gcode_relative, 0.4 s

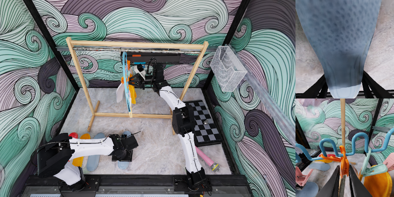R 483 50 326, -9 100 0, 100 9 3, 18. L 136 83 17, 10 -1 -100, -3 -100 1, 67. Camera -129 -61 880, 65 0 -76, 0 -100 0

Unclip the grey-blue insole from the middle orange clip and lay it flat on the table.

T1 G91 G1 X0.4 Y0.0 Z1.6 A0.1 B-0.5 C0.1 S18.5
T2 G91 G1 X0.2 Y-0.3 Z1.6 A0.0 B-0.3 C0.0 S66.2
